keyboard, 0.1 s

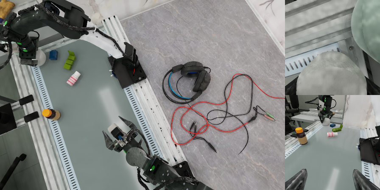R -117 738 62, -67 24 71, 72 -1 69, 81. L -536 836 410, -23 97 -3, -10 1 100, 91. Camera 876, 0 97 25, 100 0 0

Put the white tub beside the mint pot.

R> x1 L> x11
